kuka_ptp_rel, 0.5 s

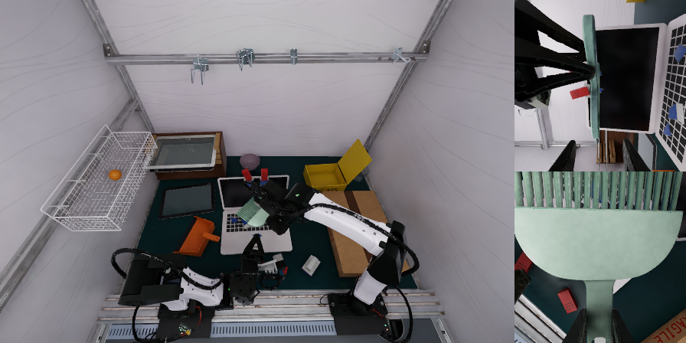R joints 53 99 95 -72 4 4, 226 -16 189, 22 16 -96, 76 -65 7, 21. L joints -88 84 17 64 -77 86, 178 56 172, 98 -18 0, 1 3 -100, 41. Camera -134 52 890, 66 0 -75, -1 -100 0

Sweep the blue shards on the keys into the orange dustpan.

R: GRIP(0.0)
L: PTP_REL {A1 0.00, A2 0.08, A3 -0.04, A4 0.26, A5 0.00, A6 0.00}
L: GRIP(42.8)
